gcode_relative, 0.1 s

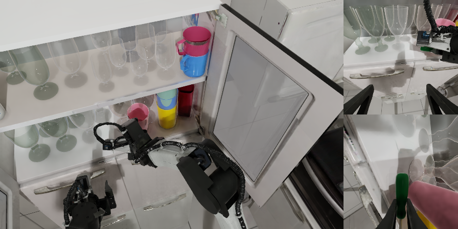R 501 -42 45, 70 12 -70, 71 -26 66, 17. L 341 118 104, 93 -10 -35, -11 -99 0, 87. Camera -30 -9 866, 58 -20 -79, -33 -94 0

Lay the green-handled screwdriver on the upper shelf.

T1 G91 G1 X-8.3 Y4.9 Z8.9 A-0.5 B-0.2 C0.5 S10.6
T2 G91 G1 X0.0 Y0.0 Z0.0 A0.0 B0.0 C0.0 S87.0
